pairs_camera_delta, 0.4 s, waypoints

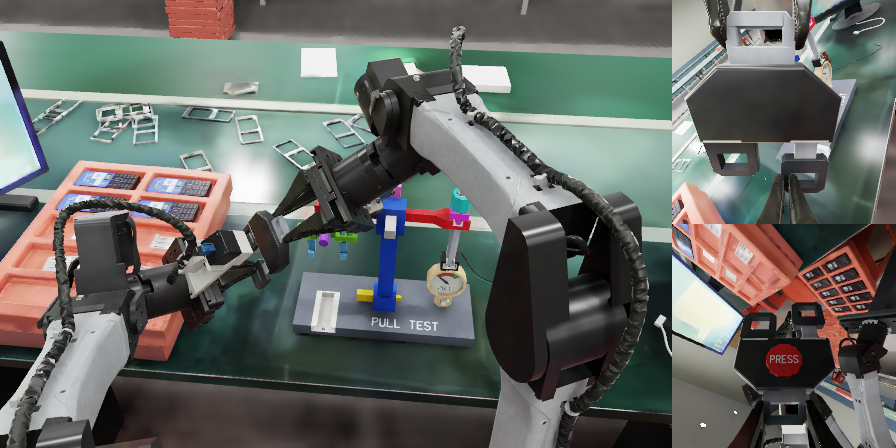R -58 0 696, -81 48 33, 41 87 -27, 30. L -116 59 753, 76 -17 62, 41 87 -27, 6. Camera 730, 0 -76 -64

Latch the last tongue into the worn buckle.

R: position x=+0 y=+2 z=+3 rotation rx=+0.0 ry=+0.2 rz=-0.3 grip=-30 | L: position x=+5 y=-5 z=-8 rotation rx=-0.2 ry=+0.9 rz=+0.0 grip=-6
